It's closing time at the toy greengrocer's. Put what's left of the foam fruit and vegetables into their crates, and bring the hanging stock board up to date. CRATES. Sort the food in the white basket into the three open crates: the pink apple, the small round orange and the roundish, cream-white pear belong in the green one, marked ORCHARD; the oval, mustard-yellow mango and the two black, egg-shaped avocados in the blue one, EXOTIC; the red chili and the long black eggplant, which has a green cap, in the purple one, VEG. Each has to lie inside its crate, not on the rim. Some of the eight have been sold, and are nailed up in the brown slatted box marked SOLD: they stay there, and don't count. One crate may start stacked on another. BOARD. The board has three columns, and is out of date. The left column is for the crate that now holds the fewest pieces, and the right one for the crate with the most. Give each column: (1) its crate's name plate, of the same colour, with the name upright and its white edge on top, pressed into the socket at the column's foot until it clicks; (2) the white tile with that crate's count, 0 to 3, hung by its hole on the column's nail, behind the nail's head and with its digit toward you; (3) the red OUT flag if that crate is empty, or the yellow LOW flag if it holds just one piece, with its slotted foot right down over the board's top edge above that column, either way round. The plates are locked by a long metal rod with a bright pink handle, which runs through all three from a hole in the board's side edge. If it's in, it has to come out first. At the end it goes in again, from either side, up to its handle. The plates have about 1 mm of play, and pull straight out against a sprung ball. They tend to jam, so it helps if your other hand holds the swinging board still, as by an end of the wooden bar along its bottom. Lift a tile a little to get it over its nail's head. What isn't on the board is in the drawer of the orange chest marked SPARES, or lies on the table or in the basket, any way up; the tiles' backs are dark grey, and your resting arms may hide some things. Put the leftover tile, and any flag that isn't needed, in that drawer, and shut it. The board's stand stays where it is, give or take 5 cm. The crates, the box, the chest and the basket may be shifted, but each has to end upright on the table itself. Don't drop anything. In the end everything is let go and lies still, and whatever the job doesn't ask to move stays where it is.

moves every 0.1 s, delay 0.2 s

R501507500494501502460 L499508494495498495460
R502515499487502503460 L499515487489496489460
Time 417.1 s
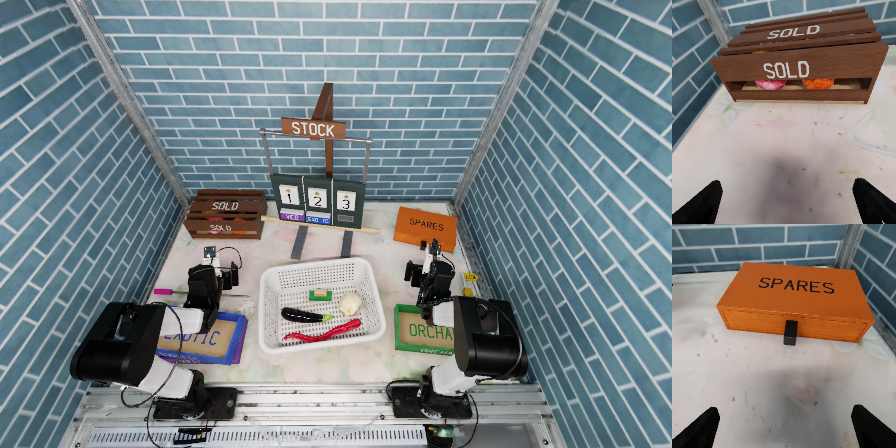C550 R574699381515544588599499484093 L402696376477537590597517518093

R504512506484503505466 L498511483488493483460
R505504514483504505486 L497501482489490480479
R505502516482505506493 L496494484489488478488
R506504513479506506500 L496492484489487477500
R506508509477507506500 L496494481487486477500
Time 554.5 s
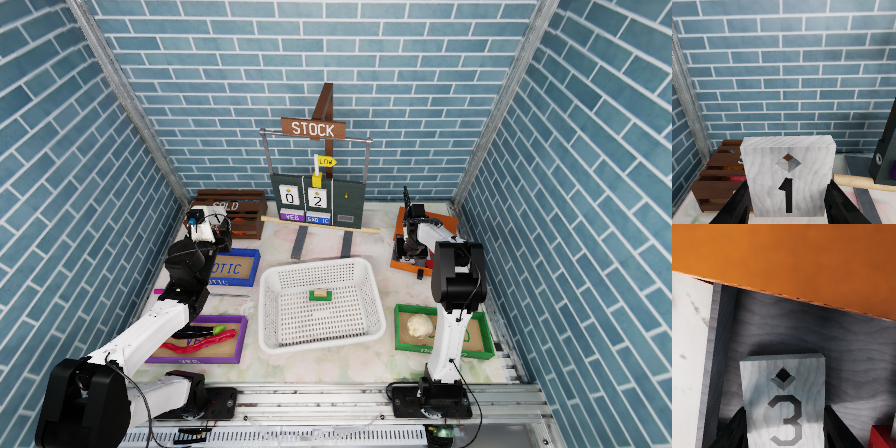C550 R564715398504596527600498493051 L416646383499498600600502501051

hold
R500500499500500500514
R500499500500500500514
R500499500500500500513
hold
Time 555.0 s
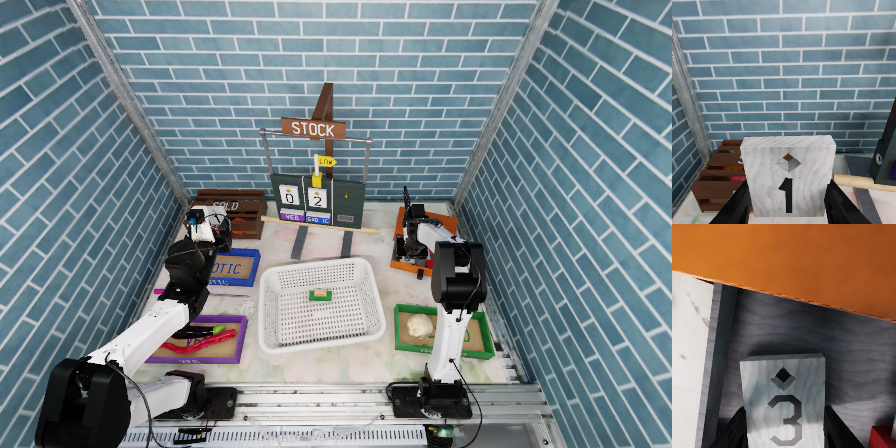C550 R564715398504596527600498494058 L416646383499498600600502501051

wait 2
R500486499
R500474497
R499462495
R498450497502499500500
R504453495498499503500
R510462492494498506500
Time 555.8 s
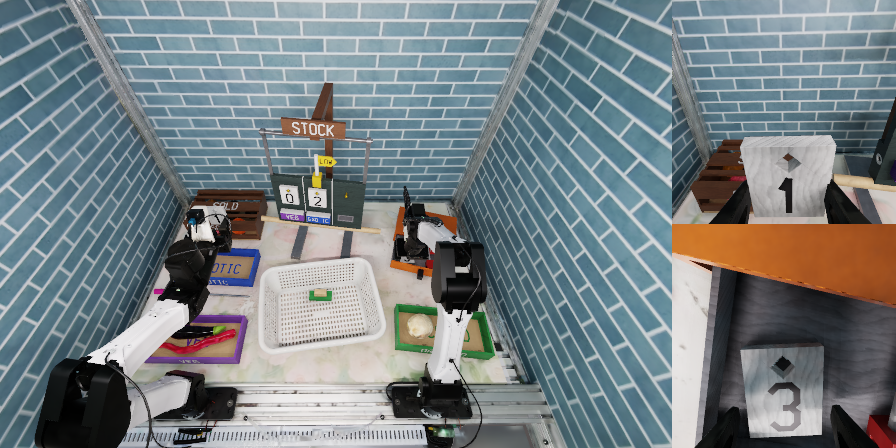C550 R564713396504597524600498494064 L416646383499498600600502501051

R516474486488498508500
R519486479484497509500
R524494481482498512500
R528499484481498515500
R521499487485498513500
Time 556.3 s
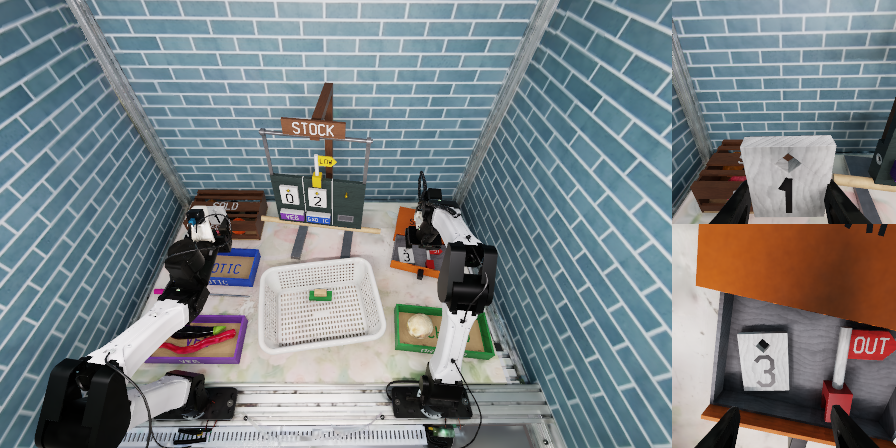C550 R571700397497598519600504494064 L416646383499498600600502501051

R519499489489499511500
R512499489492499510500
R511499494494499509500
R511500497495500508500
R511501496495501506500
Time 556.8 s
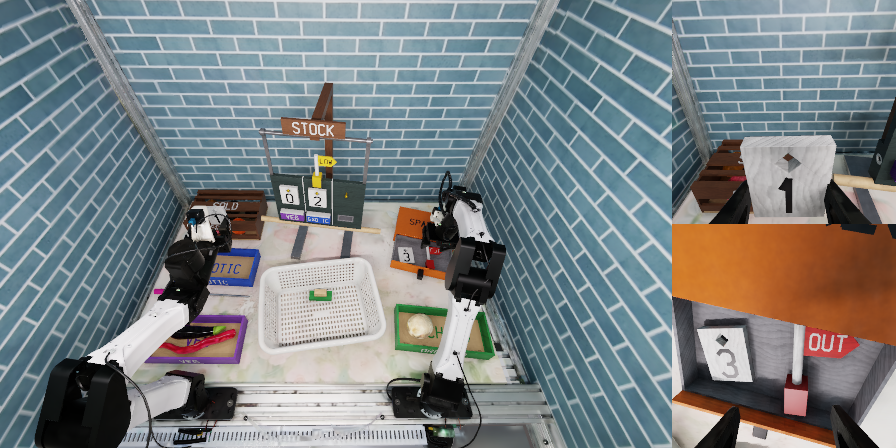C550 R583701397486599508598515491064 L416646383499498600600502501051

R507500496496501506500
R501499494496500505500
R497501495497499504500
R494504495497499503500
R492507495497499503500
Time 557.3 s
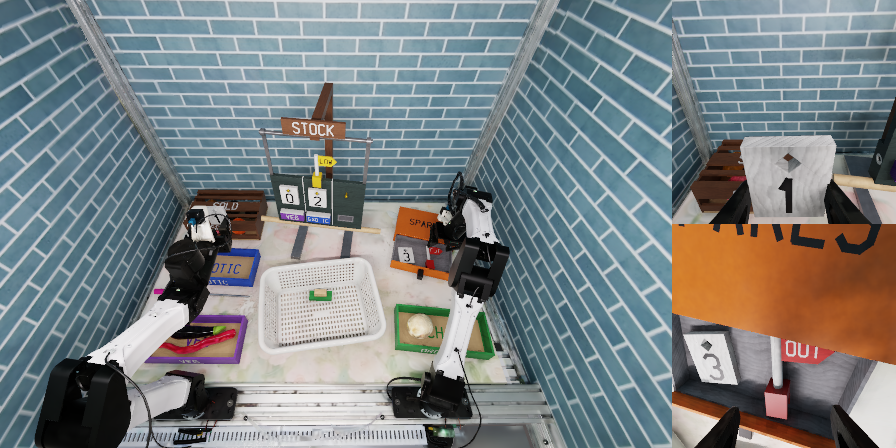C550 R588702398481598507597519489064 L416646383499498600600502501051

R491509495497499503500
R491511495497499503500
R492508496498499502500
R493504497
R494502498
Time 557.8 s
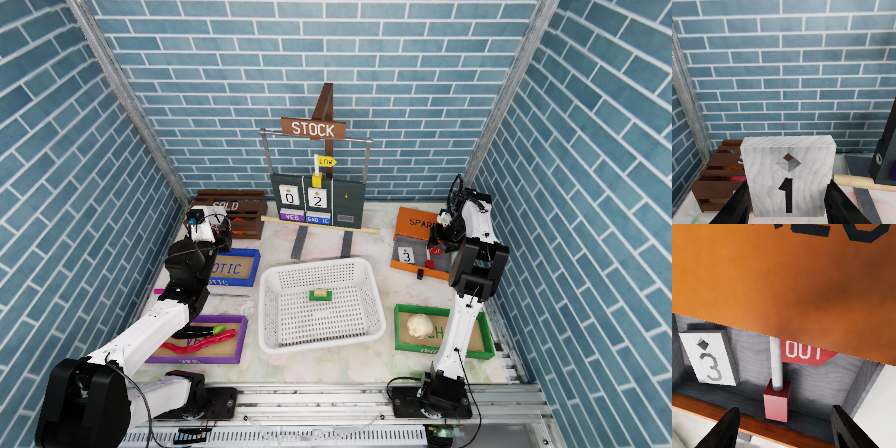C550 R588704397480598506597520489064 L416646383499498600600502501051

R495500498
R494499497
R494499497
R494499497
R495499497
R495500497
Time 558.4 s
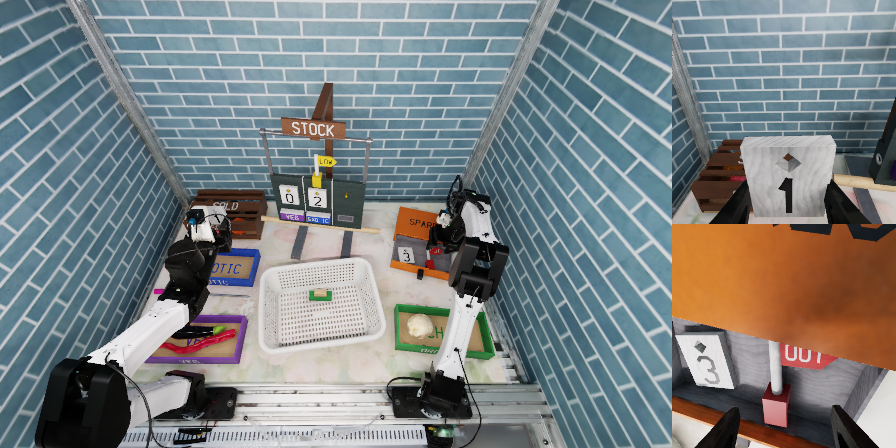C550 R588705397480598506597520489064 L416646383499498600600502501051

R497500497
R498500498
hold
hold
hold
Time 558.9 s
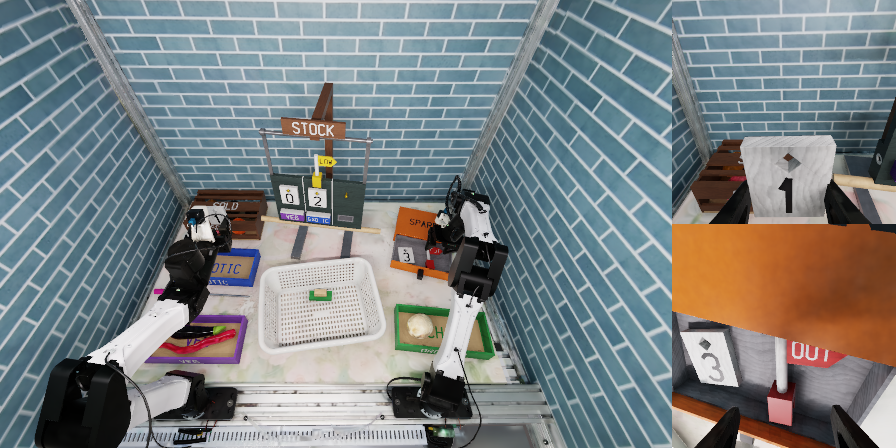C550 R586705397479598505597521489064 L416646383499498600600502501051

hold
hold
R500500500500500500463
R500500500500500500463
R500500500500500500480
hold
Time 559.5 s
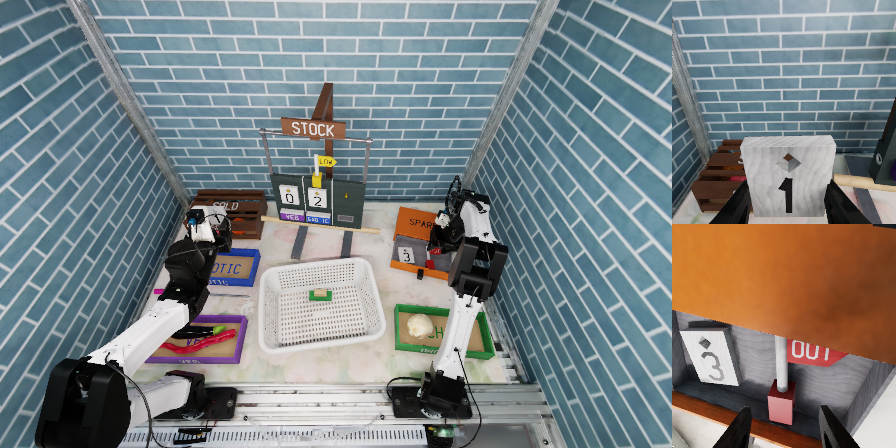C550 R586705396479598505597521489038 L416646383499498600600502501051

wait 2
R497508500499500501500
R495515499498500501500
R494519500498500502500
R496516503
R498515505
R499515505
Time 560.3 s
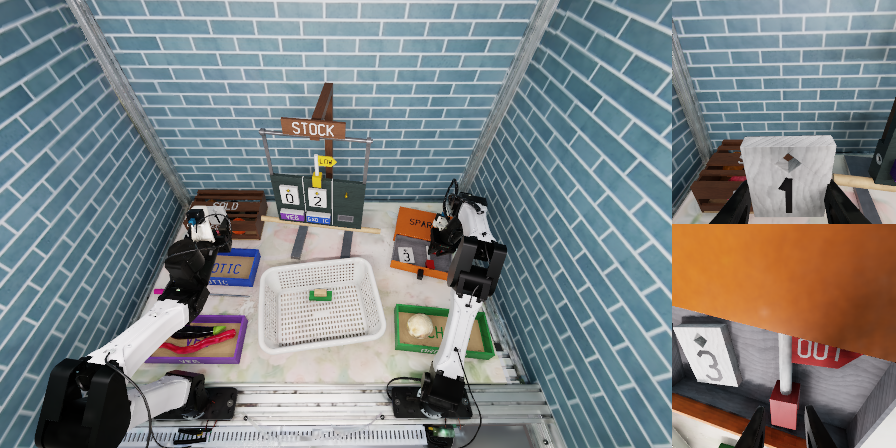C550 R585708395478597502597523489028 L416646383499498600600502501051

R499516505
R499511506
R499511506
R499512505
R499514504
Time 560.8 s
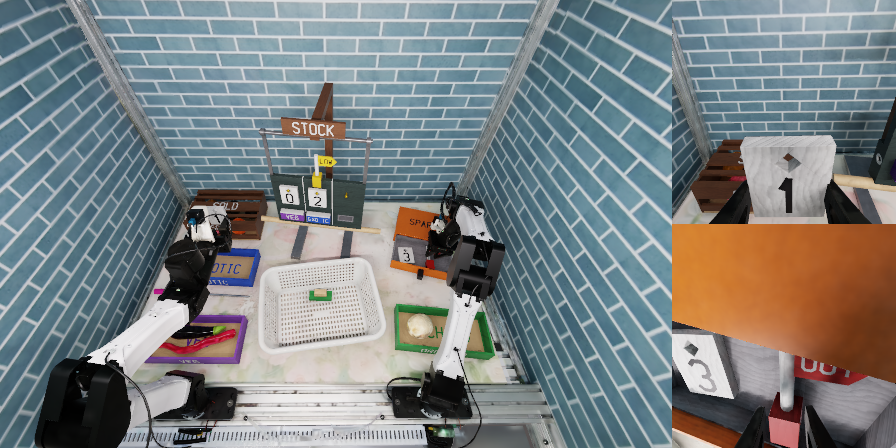C550 R584711395477597502597523490028 L416646383499498600600502501051

R499513504
R500510505
R500508505
R501506505
R501506504
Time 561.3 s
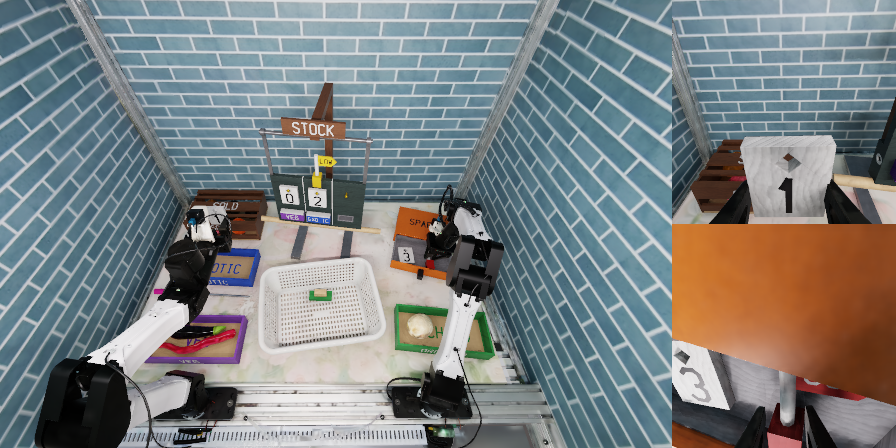C550 R583714395477597502597523490028 L416646383499498600600502501051

R501506504
R500505503
R500504502
hold
hold
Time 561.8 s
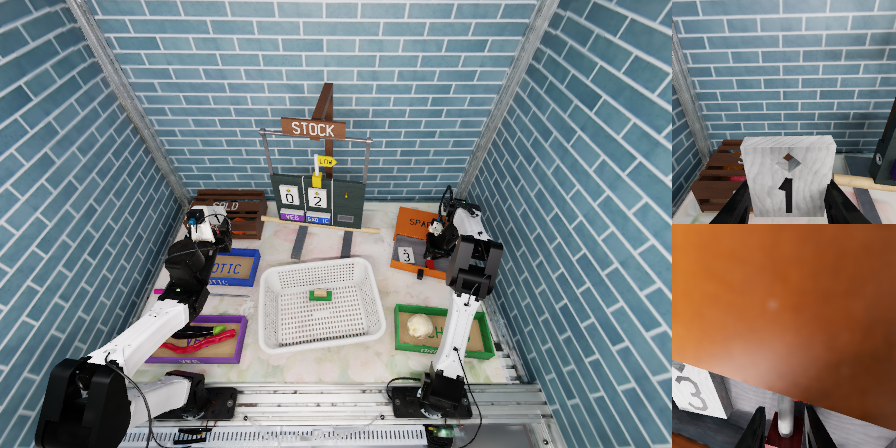C550 R583715396477597502597523489028 L416646383499498600600502501051

hold
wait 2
R500499500499500500495
R500499500499500500495
R500499500500500500492
R500498500500500500492
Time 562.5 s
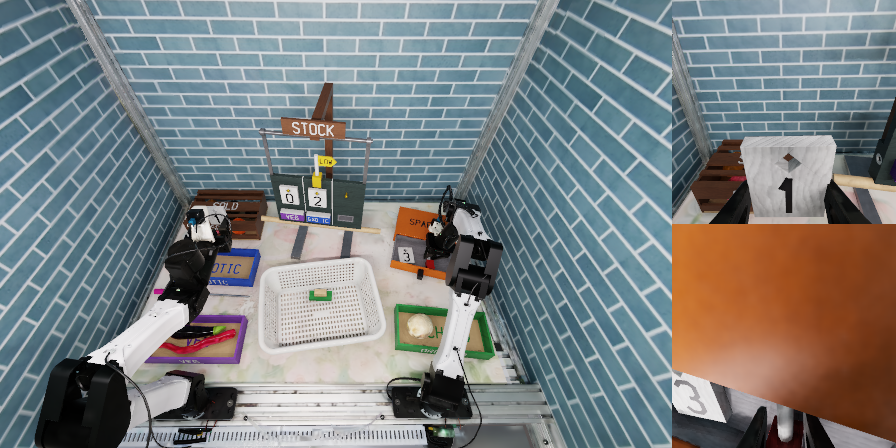C550 R583716396477597503597523488024 L416646383499498600600502501051

R501496500500500500492
R501496500500500500493
R501497500500500500494
R501498500500500500495
R500499500500500500495
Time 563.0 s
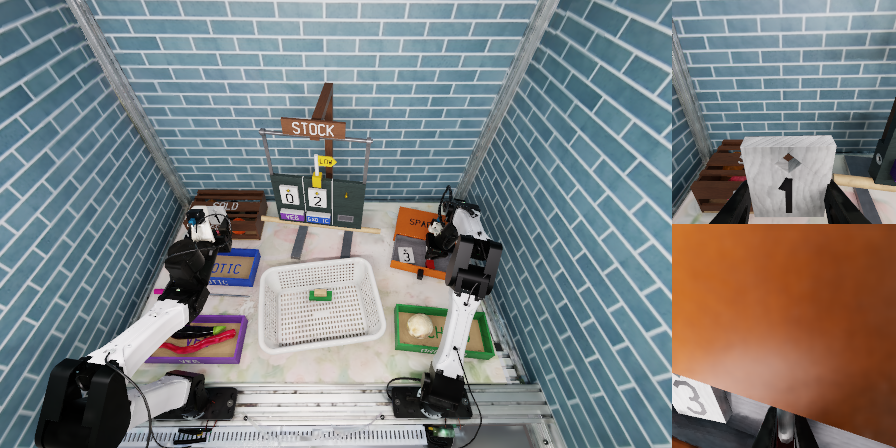C550 R583716396477597502597523488011 L416646383499498600600502501051

R500499500500500500495
R501499500500500500495
R502494500500503500506
R503490500501506500500
R502485499500511500500
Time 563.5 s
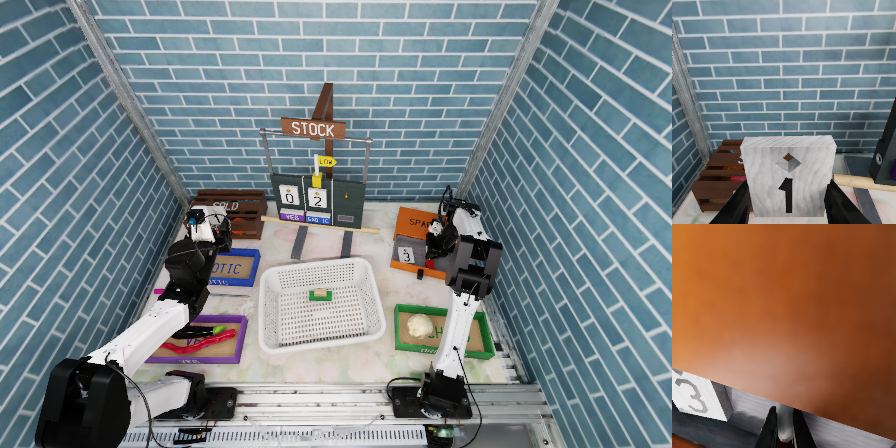C550 R583715396477597502597523488010 L416646383499498600600502501051

R501480498501515500500
R500471498501513500500
R501463497502510499500
R500454496503506499500
R500447495504504499500
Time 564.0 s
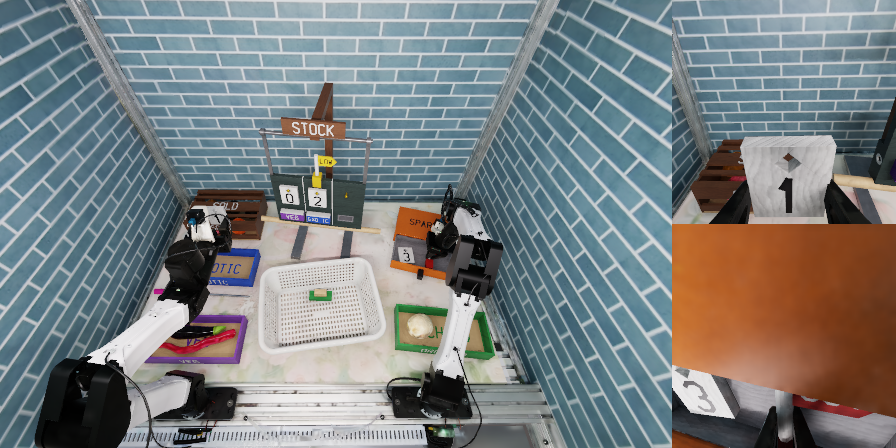C550 R583714395477597502595523477010 L416646383499498600600502501051

R489437494508499493500
R478431493511494486500
R465431491514490482500
R456438490516487481500
R458449490517488481500
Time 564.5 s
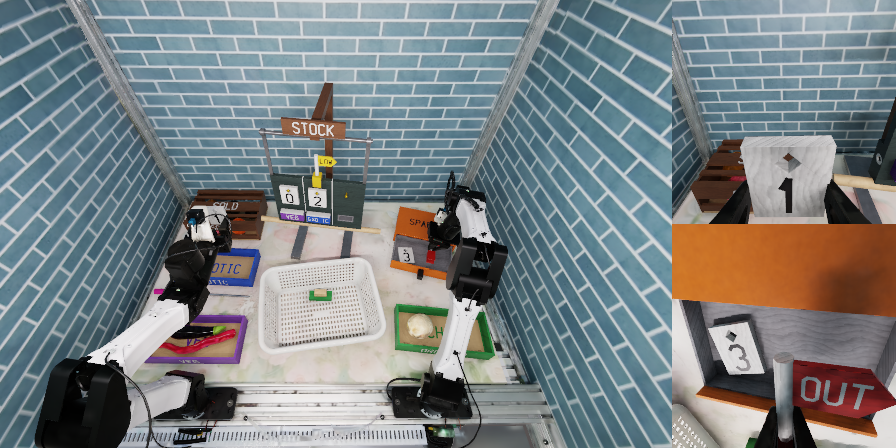C550 R579696394483598508596519478010 L416646383499498600600502501051

R465456493520490482500
R468457498523492483500
R469455501526492484500
R467451503529493487500
R467451503531493488500
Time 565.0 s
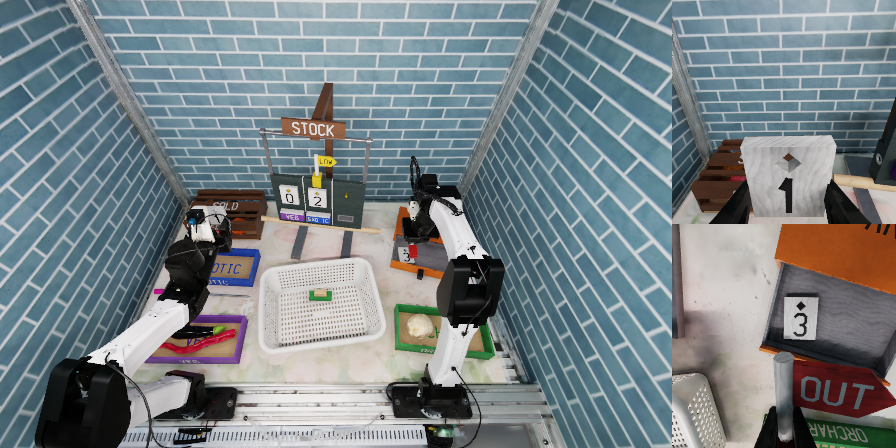C550 R557678388497597522600503501010 L416646383499498600600502501051

R467450504532494491500
R466449505533495492500
R464448507534496494500
R463447508535496496500
R459445510536497497500
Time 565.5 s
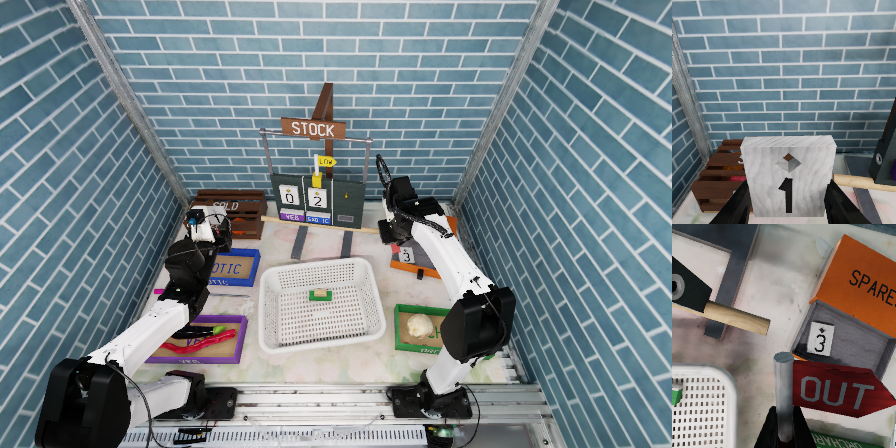C550 R539664383501587549598489517010 L416646383499498600600502501051

R457442513537497499500
R452439515537498501500
R450437516537499503500
R449434515537501505500
R448433514537503508500
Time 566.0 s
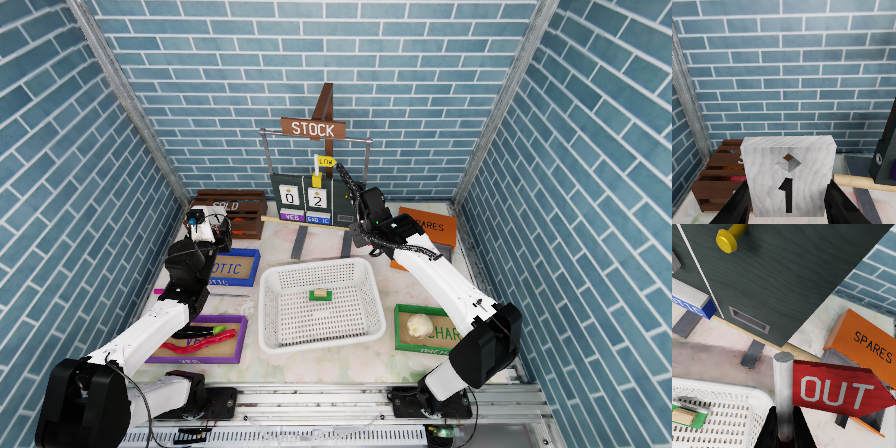C550 R517651382495568573594478526010 L416646383499498600600502501051

R447432514537505511500
R445432515536507514500
R453433514533509516500
R461434512530510518500
R469436509527510519500
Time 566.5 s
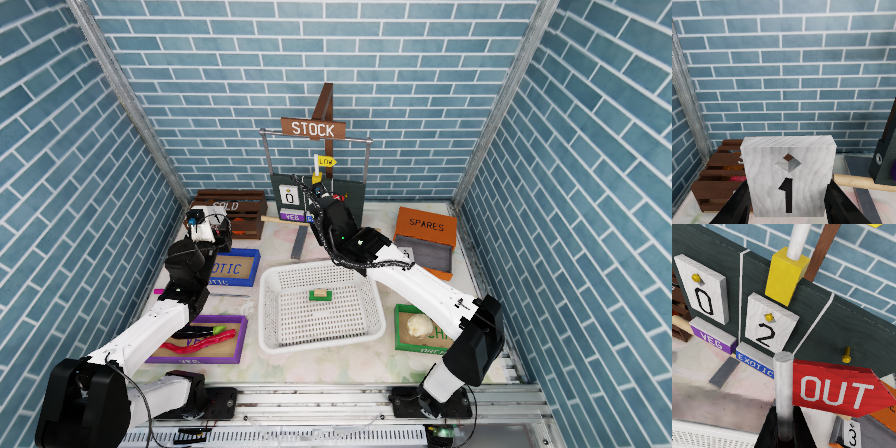C550 R492637382487542590593474526010 L416646383499498600600502501051

R483445507522509517500
R482448505520508518500
R479449504520508520500
R472448503520507522500
R468452507519507522500
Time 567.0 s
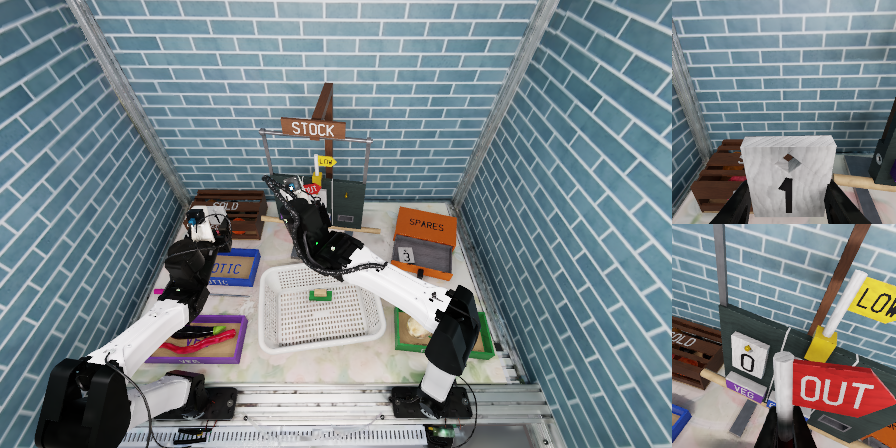C550 R477626384486523596596480518010 L416646383499498600600502501051

R472455511517507522500
R480458513516507521500
R496464515513507517500
R508467517510507514500
R512468513508506512500
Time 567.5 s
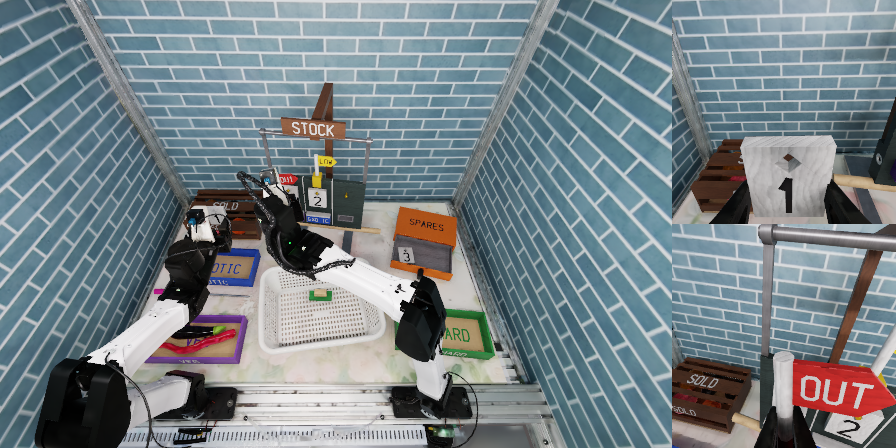C550 R462620387486508599599491515010 L416646383499498600600502501051

R514470515508505511500
R514475516507505509500
R512479515506504509500
R509480514506503508500
R508480512506502508500
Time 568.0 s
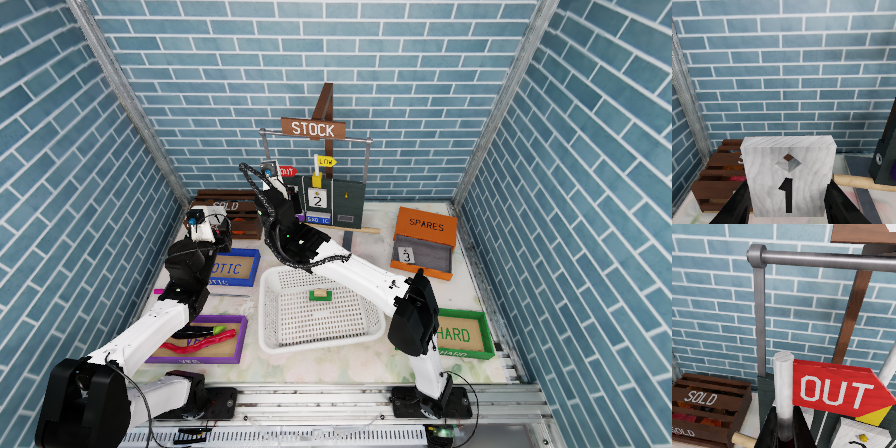C550 R463617392488504599599495512010 L416646383499498600600502501051

R508480510506502508500
R509480511506502507500
R509480511506503507500
R508480511506503507500
R508481508505503507500
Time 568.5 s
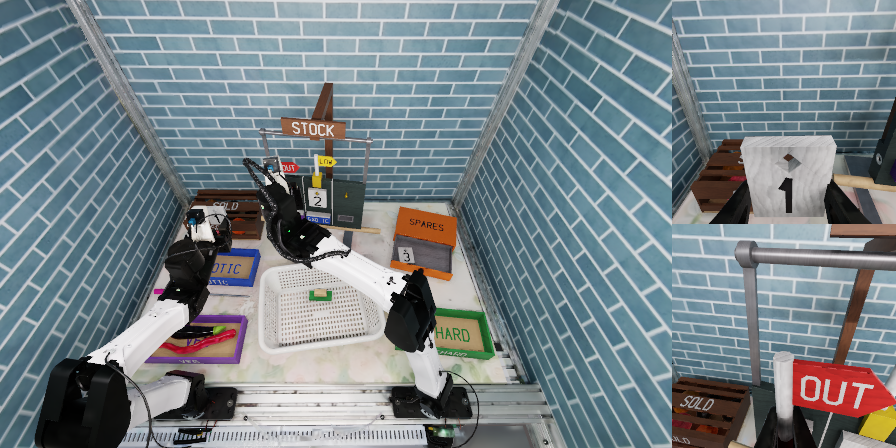C550 R463617395488504599599496512010 L416646383499498600600502501051

R508481505505502507500
R508481503505502507500
R509481503505503507500
R509481503505503507500
R509481503505503507500
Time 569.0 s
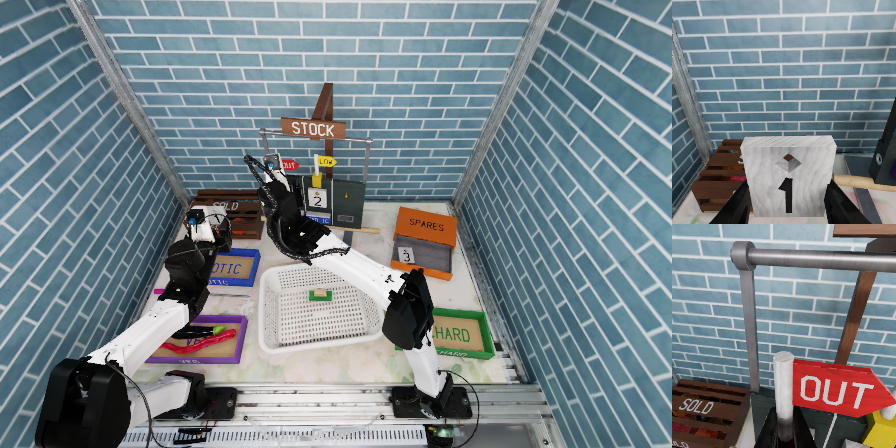C550 R463617397488504599599496512010 L416646383499498600600502501051

R509482503505503506500
R507485501505502506500
R505487500504502505500
R503491499503501503500
R502495499
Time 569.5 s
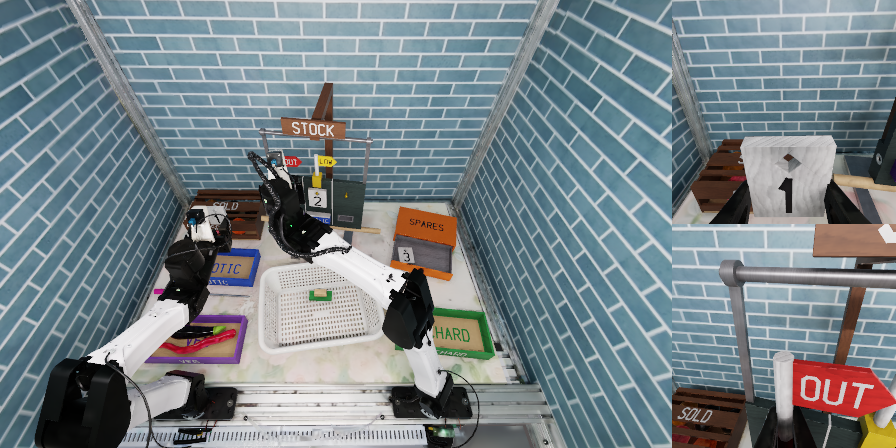C550 R465614398489501599599500511010 L416646383499498600600502501051

R502497499
hold
hold
hold
R501500502
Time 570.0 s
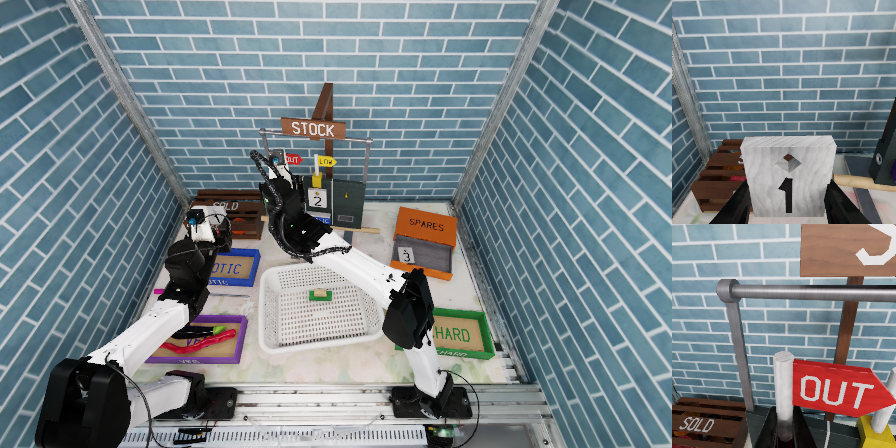C550 R465612398490498600600502510010 L416646383499498600600502501051

R502499506
R503499509500501500500
R502498511
R499500512
R496506514
R493513515497499497500
R492516516496499496500
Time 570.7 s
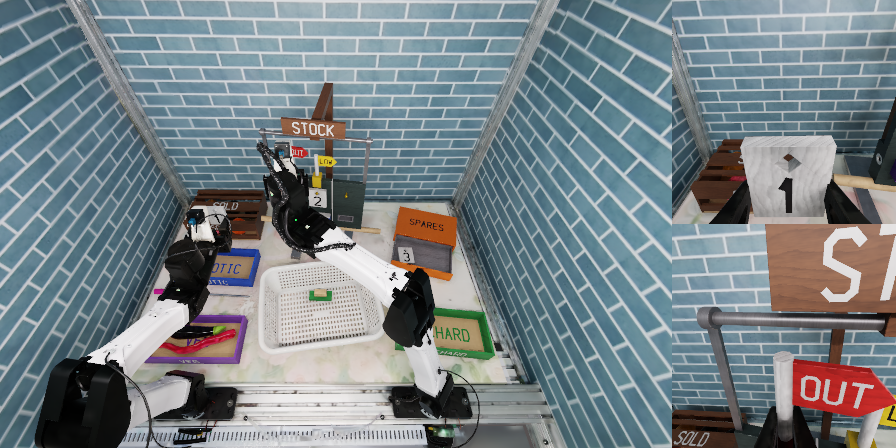C550 R469607400493495600600505507010 L416646383499498600600502501051

R491517512496498495500
R491516511496498496500
R492516511497498496500
R492515512497498497500
R492516513497498497500
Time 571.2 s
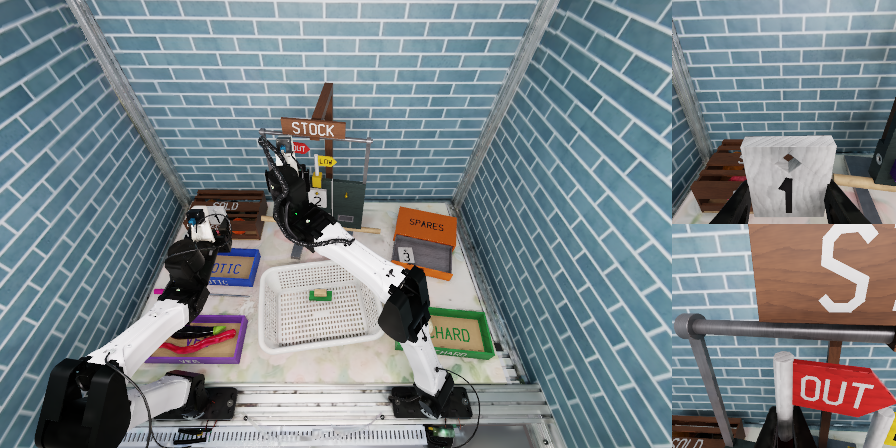C550 R469607404495496600600504505010 L416646383499498600600502501051

R492516511497498497500
R492517509497497497500
R492517507497497497500
R491516506497497497500
R491516505497498497500
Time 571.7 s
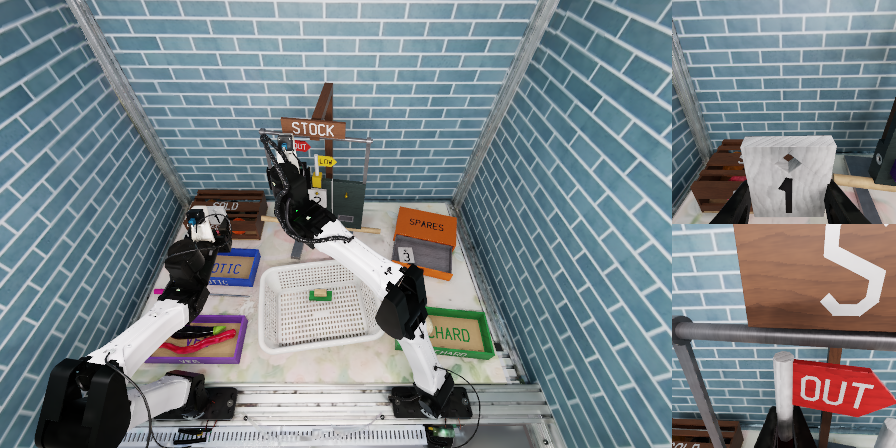C550 R470608407495496600600504505010 L416646383499498600600502501051

R491516505497498497500
R491516505497498497500
R491516505497498497500
R492515504497498497500
R495509502498499498500
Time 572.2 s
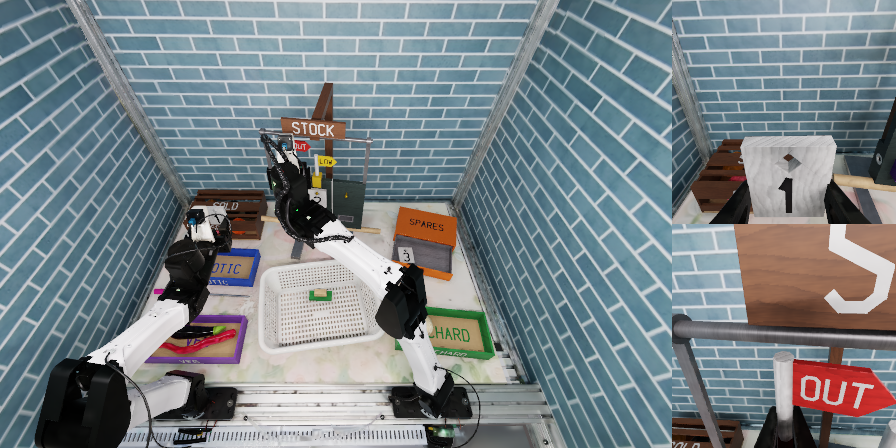C550 R469609407494496600600504506010 L416646383499498600600502501051

R498502500
R500497499
R501496499
R501497499
hold
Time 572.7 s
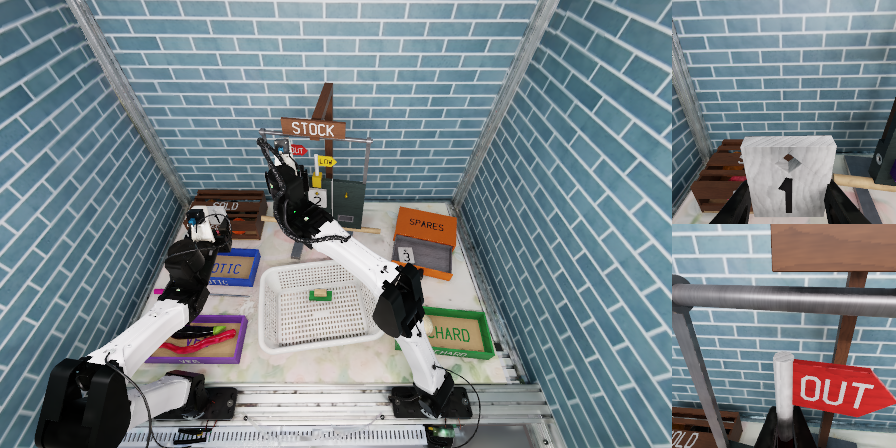C550 R467612408493499600600501507010 L416646383499498600600502501051

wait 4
R500502499
R500505499
R499508499
R498510498
R498505496
R499505496
R501504497
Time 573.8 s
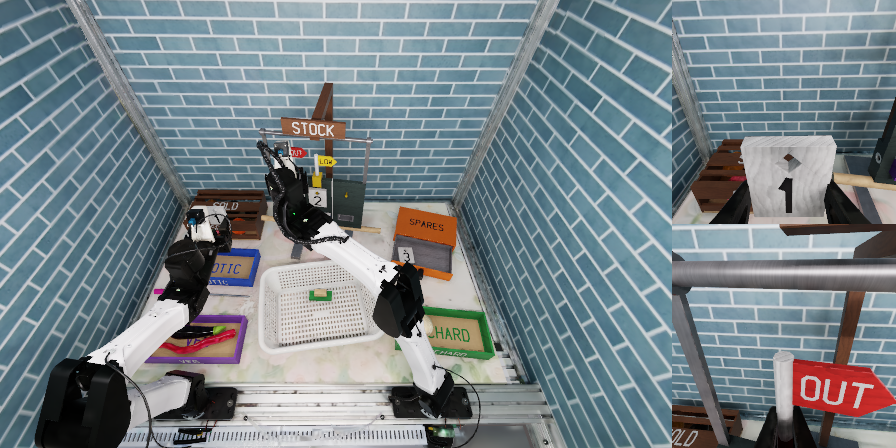C550 R467615409493499600600500507010 L416646383499498600600502501051

R502502497
R503498496
R503494496
R503493496
R504492495
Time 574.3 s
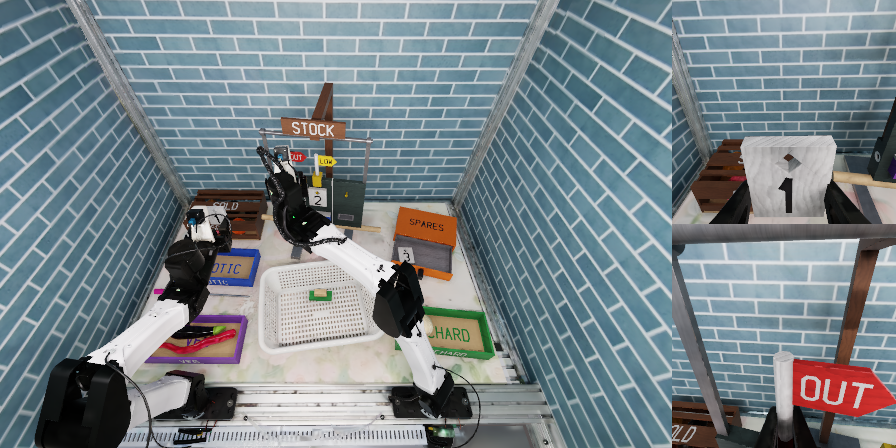C550 R466619409493500600600500507010 L416646383499498600600502501051

R503493495
R503493496
R504491496
R503492496
R503492496
